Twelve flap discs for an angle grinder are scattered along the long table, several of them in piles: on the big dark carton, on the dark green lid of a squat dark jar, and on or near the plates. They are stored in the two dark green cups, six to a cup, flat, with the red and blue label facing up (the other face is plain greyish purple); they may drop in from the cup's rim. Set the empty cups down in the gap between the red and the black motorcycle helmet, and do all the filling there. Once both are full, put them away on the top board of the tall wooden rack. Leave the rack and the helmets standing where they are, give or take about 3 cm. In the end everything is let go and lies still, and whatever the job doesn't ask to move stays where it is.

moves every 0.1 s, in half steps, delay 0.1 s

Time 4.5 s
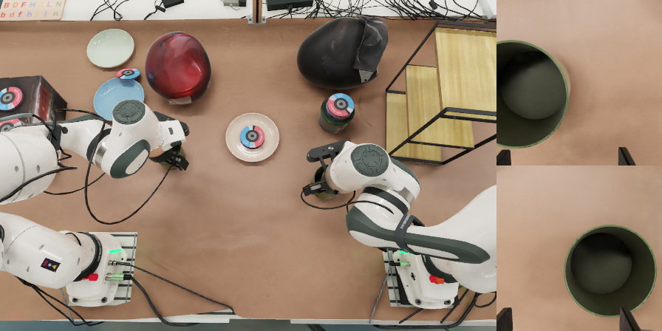C572 R553730305498599510595499531089e631591246 L429735325501600502593500462088e382589252

R488520483
R491522485
R493522487
R493524489503502502500
R493522492
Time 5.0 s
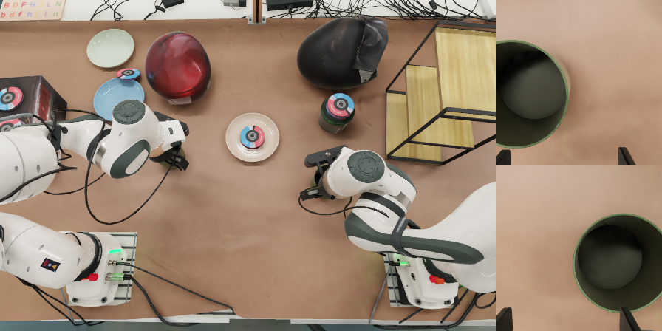C572 R552733302497599510595500530089e629591248 L429735325501600501593500462088e382589252

R495516496
R499510502
R501506506
R499504507
R499504507
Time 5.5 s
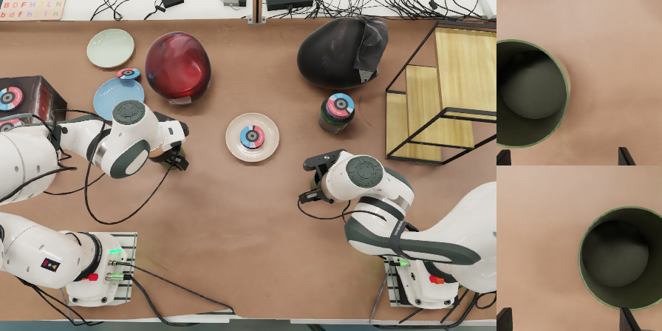C572 R551735301496599511595500530089e628591249 L429735325501600501593500462088e382589252

R499504504
R502504501
hold
hold
hold
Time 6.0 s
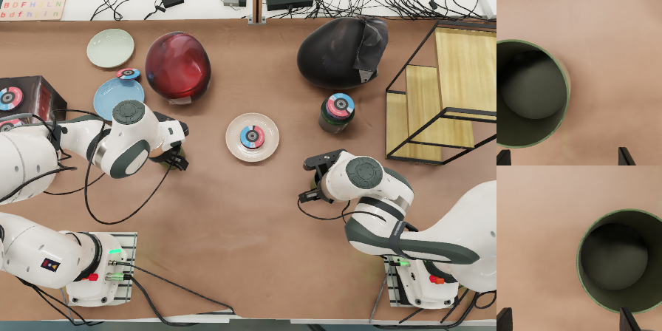C572 R551735302496599511596500530089e627591250 L429735325501600501593500463088e382589252

hold
hold
R497502520500500500473
R495506542500500497473
R493514555498500499474
R486520557497500500490
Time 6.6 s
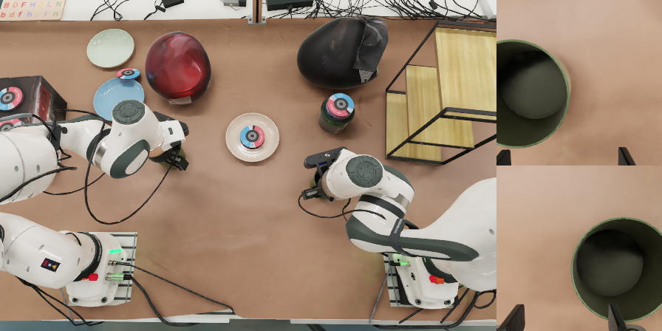C572 R552736306498599513595498530062e626591252 L429735325501600501593500463088e382589252

R483526542
R482528527494500501500
R481528511494500501500
R485526503
R487524500
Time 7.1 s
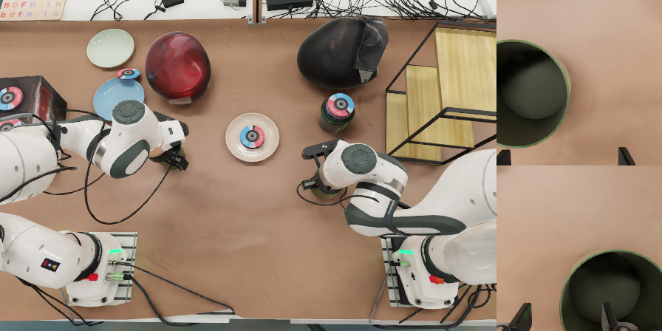C572 R551741312497599512595499530062e622591262 L429735325501600501593500463088e382589252

R489522501
R490520503
R490520503
R490516503
R490514503
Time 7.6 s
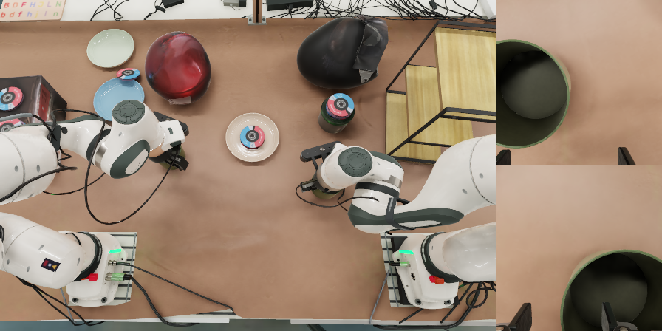C572 R551745312497599512595499530062e620592269 L429735325501600501593500463088e382589252

R492508504497502500469
R492502504497502500469
R494500505498502499469
R495498506500500500485
R495498506
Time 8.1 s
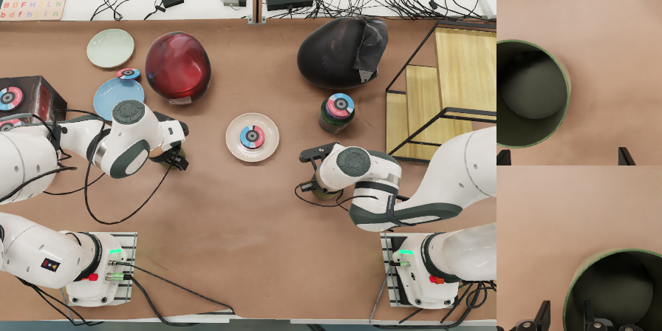C572 R550746312497599512595500530032e620593272 L429735325501600501593500463088e382589252

R498498506
hold
hold
hold
hold
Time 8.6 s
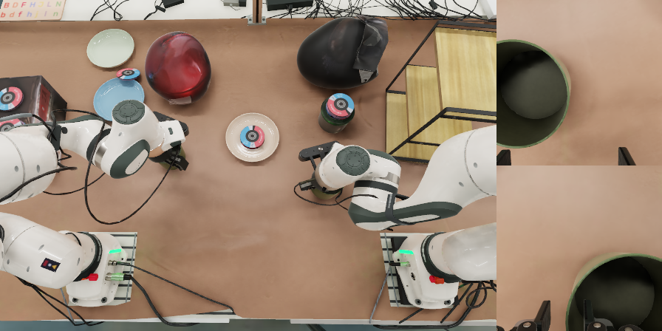C572 R550746312496599511596500530031e620593272 L429735325501600501593500462088e382589252

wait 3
R503500500498500499469
R502498501498500499469
R500496500500500500469
R500496500500500500485
R501496498
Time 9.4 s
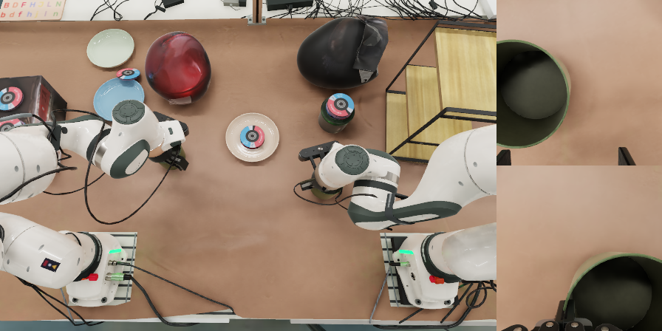C572 R550746312497599511595499530003e620593272 L429735325501600501593500462088e382589252

R501494498
R501492498
R501490498
R500472500
R497454500
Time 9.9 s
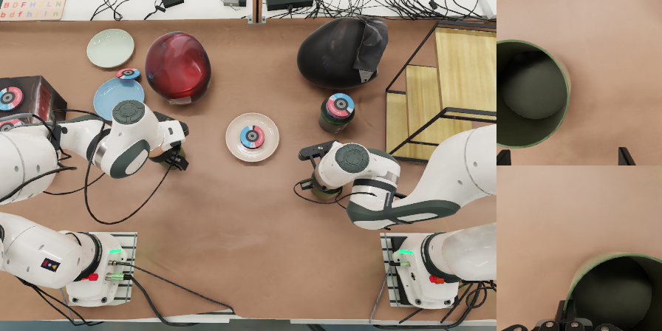C572 R550745313497600508596501529003e620592271 L429735325501600501593500462088e382589252

R485432516503494500497
R476412534508488499497
R465416559511488499497
R458430571510488500497
R454450576507488501497
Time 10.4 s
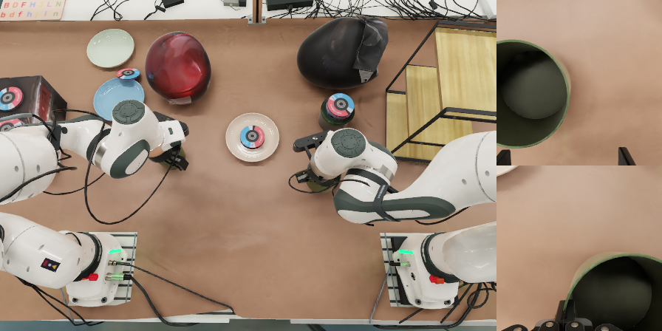C572 R544736318496600509594501535003e620592268 L429735325501600501593500462088e382589252

R453468580506488499497
R451482583503488500497
R446492582500488500497
R441498583497488500497
R439498585497488500497
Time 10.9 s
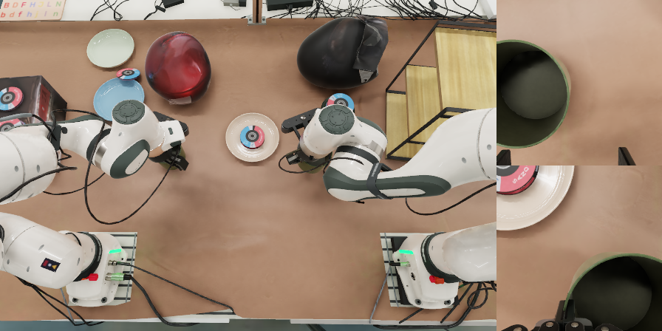C572 R535729334495599512590499543003e619594277 L429735325501600501593500462088e382589252

R441498586497488500497
R443496587497488500497
R445494587498486499497
R445494587500486500497
R445494587500486500497
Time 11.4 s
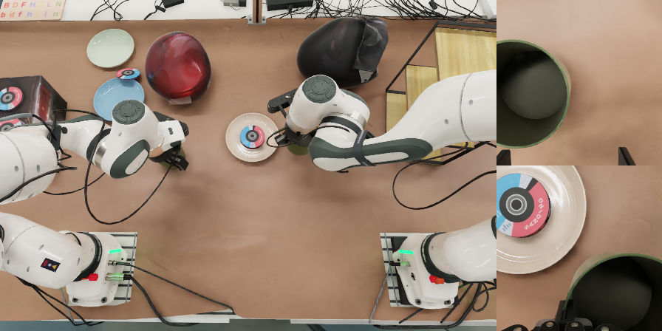C572 R527728348495599510588500548003e617599290 L429735325501600501593500462088e382589252

R445496587500486500497
R447498588501486498497
R446502590501486498497
R446504590501486498497
R446506590501486498497
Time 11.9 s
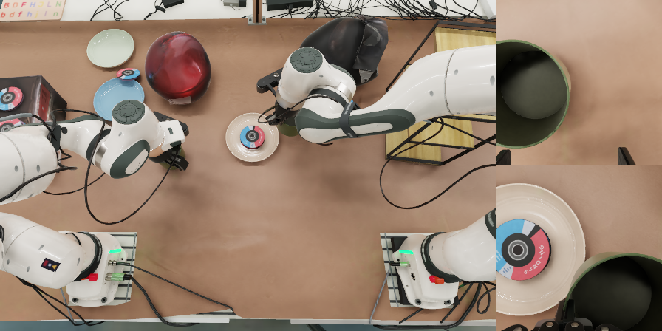C572 R519726365494599509584500555003e614606302 L429735325501600501593500462088e382589252

R447506591501486498497
R447508591501486498497
R449508592501486498497
R451508593503484500497
R452508594503484500497
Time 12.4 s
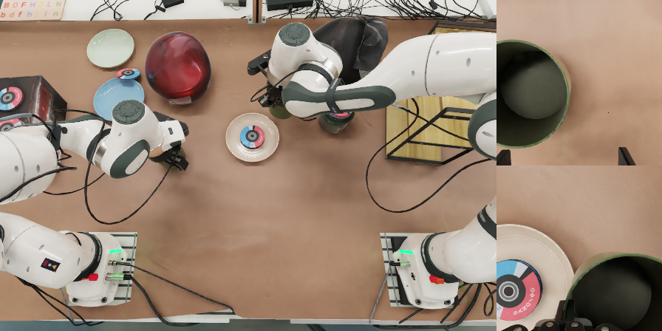C572 R513727381493599508579501561003e609617312 L429735325501600501593500462088e382589252

R454508596504486498497
R454508596504486498497
R452508597504486498497
R452512597504486498497
R456516593504486498497
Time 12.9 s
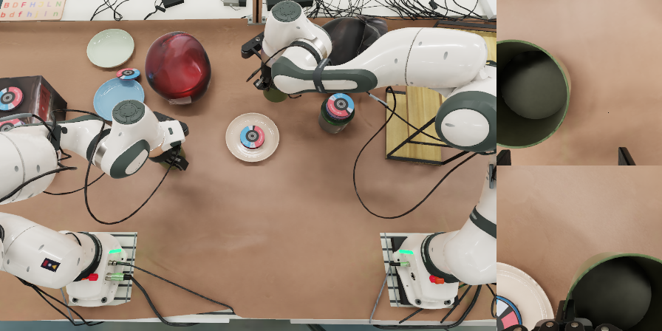C572 R508728400492599507573501568003e604631321 L429735325501600501593500462088e382589252

R460516571503490500497
R464526556503490500497
R469530544504490498497
R472530536504490498497
R473526532507492498497
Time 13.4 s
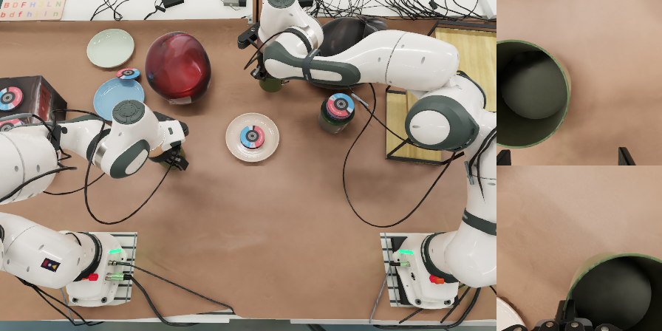C572 R506733409491599506570502571003e599642325 L429735325501600501593500462088e382589252

R474516523507494498497
R478514516507494498497
R481510511505496496497
R483510509505496496497
R484512508505496496497
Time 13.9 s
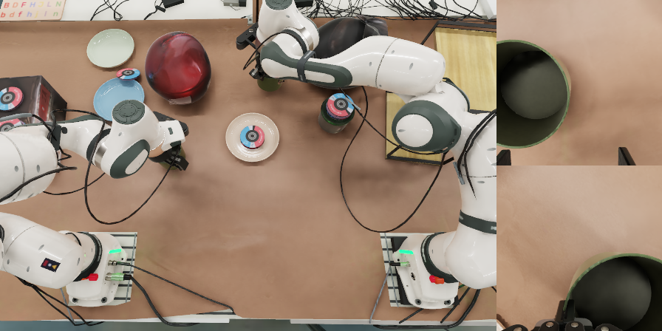C572 R505737412491599506569502572003e596649326 L429735325501600501593500462088e382589252

R482514507507496498497
R482514507507496498497
R484508505507496498497
R481500505507496498497
R481496505507496498497
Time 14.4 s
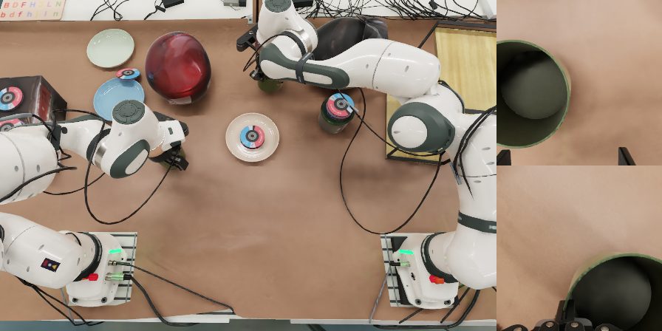C572 R505740412491600505569502572003e595651326 L429735325501600501593500462088e382589252

R480494502507496498497
R482496501507496498497
R484496501507496498497
R484498501
R489498501
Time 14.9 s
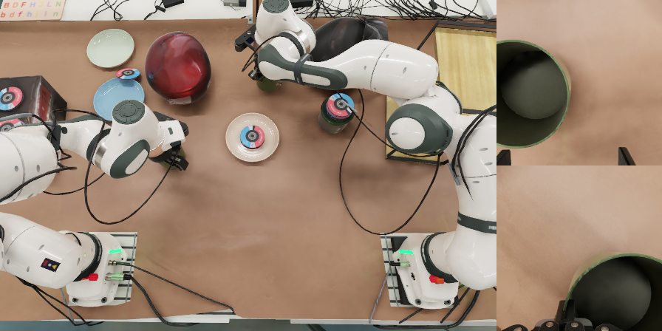C572 R503739412492599508568500574003e594652325 L429735325501600501593500462088e382589252

R495500504
hold
R503500502
hold
hold
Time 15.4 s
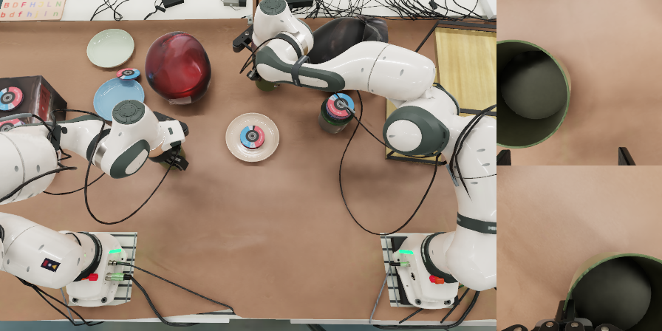C572 R503739413493599508567499574003e593652325 L429735325501600501593500462088e382589252

hold
R500514500 L510500520500502500473
R500530500 L520500543500502500473
R500536500 L527508559500502500474
R500538500 L536520568497502500489
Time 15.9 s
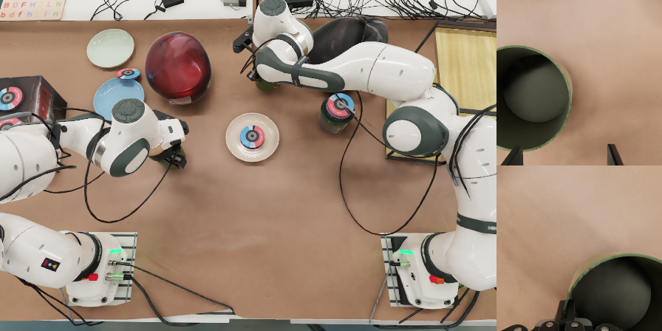C572 R503743413493599508568499574003e593653325 L430733330501600504592501461061e383590255

R499530502 L536534555
R497520500 L534544541494498501500
R497510500 L528548526494496501500
R497506500 L523548516
R499504502 L520542510
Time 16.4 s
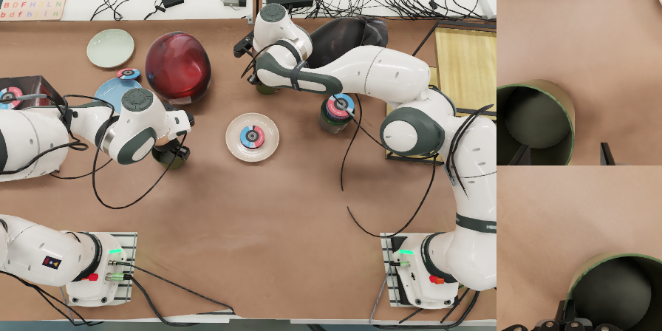C572 R503746413492599508567499574003e593655326 L432738335500600502591500459061e385591263

R499504502 L517538508
R499504502 L515534509
R497504500 L515534509
R497504500499502502517 L515530509
R497502500499502502517 L515528509
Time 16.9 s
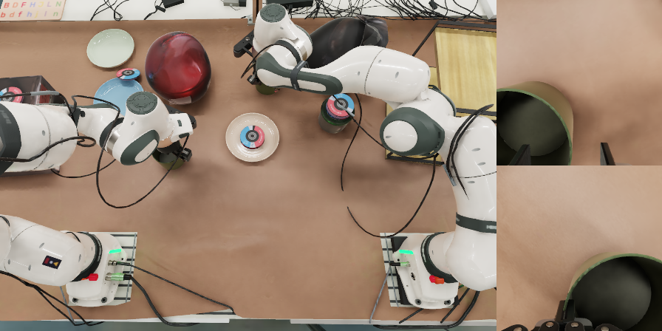C572 R503746413492599508567499574003e593655326 L432742335500600502591500459061e386591268

R498502499499502502517 L515522509500494500469
R500502500499502502506 L515518509500494500469
R500500500 L515516509498494499470
L515514509498496499485
L515514509
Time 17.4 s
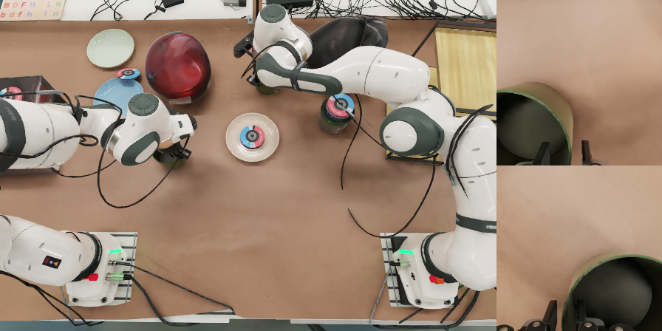C572 R503746413492599508568499573020e593656326 L433743335500600502592500460030e387592270

L512514507
L509512505
L506508502
hold
hold
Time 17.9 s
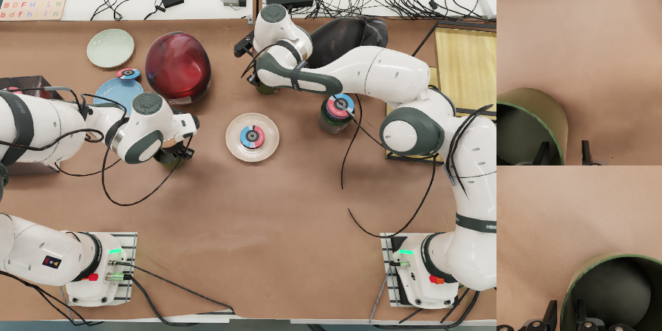C572 R503746413492599508568499573020e593656326 L434746336501600500592500461030e388593273

L498494499
R498490496 L497494498
R498480496 L497494498
R498462496 L497494498502500501469
R499446494 L497492498502500501469
R513424487 L497492498502500501470
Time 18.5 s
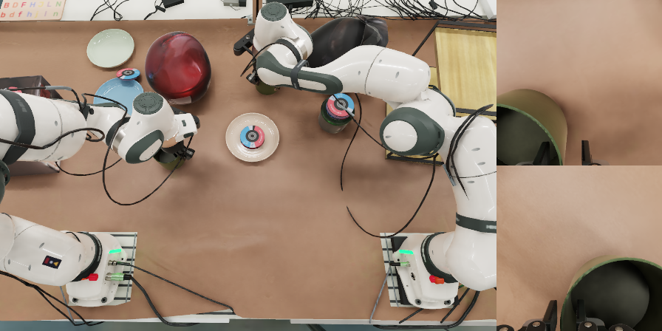C572 R502743414490599509569500573020e594653326 L434746336500600501592500461010e388593274

R526406477 L497490498502500501485
R535404471496498495500 L497490498500500500495
R553406458495498494540 L496492495500500500495
R570414446496500492540 L496494495500500500495
R582420437495500491540 L496494495
